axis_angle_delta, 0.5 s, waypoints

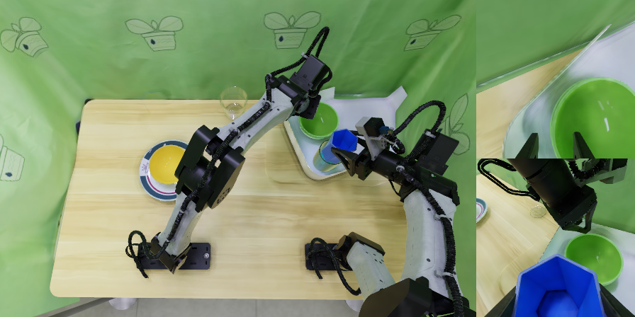R 271 -207 185, 63 64 -45, 70 -72 -4, 60. L 420 -133 102, 37 -34 -86, -42 -89 17, 29. Camera 21 44 830, 31 1 -95, 1 -100 -1

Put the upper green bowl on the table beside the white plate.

right position: 0.8 -0.2 -5.0; rotation: -0.62 -0.77 -0.18 1.8; gripper: 1.9
left position: -0.2 -0.1 -3.0; rotation: 0.07 -0.99 -0.08 0.8; gripper: 2.8
